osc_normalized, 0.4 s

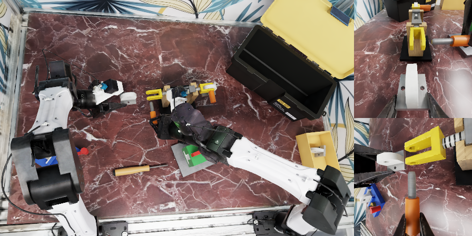R 324 124 109, 38 59 -72, 8 -79 -61, 16. L 406 226 78, 17 -88 -44, -98 -18 -1, 40. Camera 153 197 857, 23 -18 -96, -4 -98 17

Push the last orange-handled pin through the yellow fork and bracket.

[0.002, -0.005, -0.001, 0.001, 0.000, -0.006, 1.00, -0.009, -0.084, -0.008, -0.009, 0.023, -0.017, 1.00]
